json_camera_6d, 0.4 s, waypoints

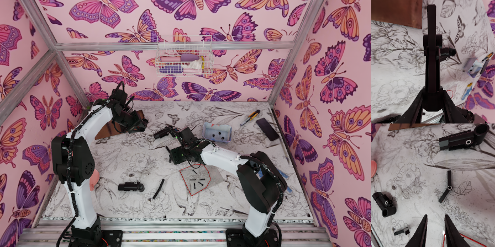R -55 150 900, -51 23 83, 80 -23 56, 26. L -215 22 945, 46 36 81, 77 -61 -17, 30. Camera 884, -1 -62 -78
{"right": {"position": [-0.055, 0.150, 0.900], "rotation": [-0.320, -0.945, 0.067, 0.796, -0.230, 0.559], "gripper": 0.026}, "left": {"position": [-0.215, 0.022, 0.945], "rotation": [-0.430, -0.707, 0.561, 0.775, -0.608, -0.174], "gripper": 0.030}}

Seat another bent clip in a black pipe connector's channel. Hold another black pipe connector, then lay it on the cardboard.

{"right": {"position": [-0.058, 0.146, 0.907], "rotation": [-0.076, -0.995, -0.058, 0.967, -0.088, 0.239], "gripper": 0.026}, "left": {"position": [-0.249, 0.008, 1.012], "rotation": [-0.308, -0.910, 0.279, 0.933, -0.346, -0.101], "gripper": 0.000}}
